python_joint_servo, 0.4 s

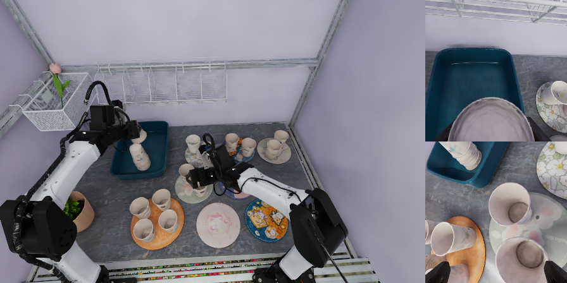R joints 34 94 65 -18 -17 19, 341 -15 144, 38 61 -70, 46 -78 -43, 92. L joints -6 101 93 -28 3 -9, 515 242 257, 79 -14 -60, -5 -99 16, 59. Camera -63 -49 818, 65 -4 -76, -6 -100 0
right.servo_j([0.592, 1.634, 1.138, -0.313, -0.294, 0.338])
right.gripper.move(0.092)
left.servo_j([-0.103, 1.766, 1.630, -0.497, 0.060, -0.159])
left.gripper.move(0.059)

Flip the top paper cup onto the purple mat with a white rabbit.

right.servo_j([0.500, 1.497, 0.941, 0.137, -0.549, 0.837])
left.servo_j([-0.193, 1.560, 1.286, -0.148, 0.338, -0.768])
left.gripper.move(0.047)
